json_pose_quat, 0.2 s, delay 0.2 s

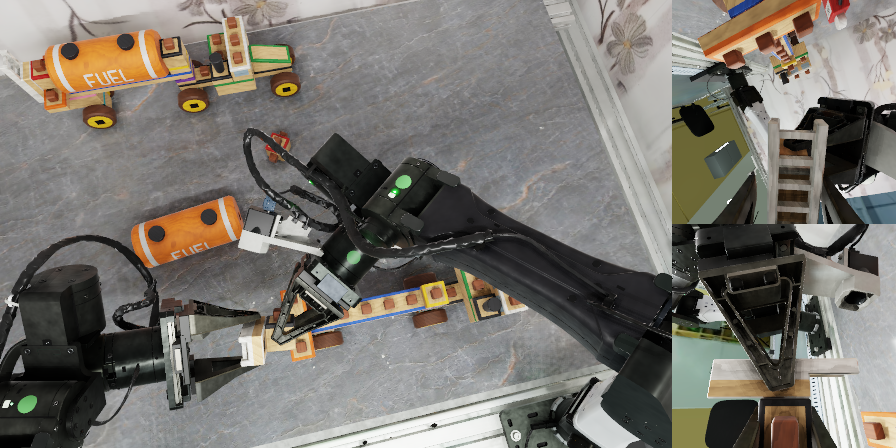R 205 56 214, -54 80 -25, 39 -2 -92, 31. L 200 96 218, -5 -97 -26, 92 -14 37, 47. Camera 162 7 759, 26 -6 -96, -22 -98 0
{"right": {"position": [0.205, 0.056, 0.214], "rotation": [0.607, -0.709, -0.350, 0.084], "gripper": 0.031}, "left": {"position": [0.200, 0.096, 0.218], "rotation": [0.498, 0.669, 0.424, -0.353], "gripper": 0.047}}

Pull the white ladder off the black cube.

{"right": {"rotation": [0.607, -0.708, -0.350, 0.084], "gripper": 0.000}, "left": {"position": [0.205, 0.095, 0.216], "rotation": [0.503, 0.674, 0.427, -0.332]}}
